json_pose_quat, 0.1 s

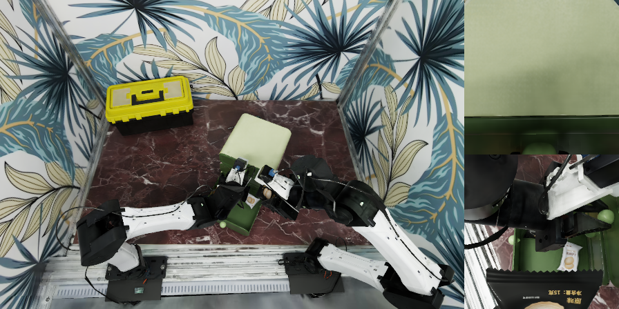R 139 -127 302, 30 59 -75, 89 -45 0, 41. L 268 -64 190, 83 -43 -36, -46 -89 0, 23. Camera -111 -10 962, 50 -2 -86, -3 -100 1
{"right": {"position": [0.139, -0.127, 0.302], "rotation": [0.184, -0.797, -0.489, -0.303], "gripper": 0.041}, "left": {"position": [0.268, -0.064, 0.190], "rotation": [0.131, 0.801, -0.195, 0.551], "gripper": 0.023}}

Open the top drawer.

{"right": {"gripper": 0.038}, "left": {"position": [0.251, -0.055, 0.189], "rotation": [0.131, 0.800, -0.195, 0.551], "gripper": 0.016}}
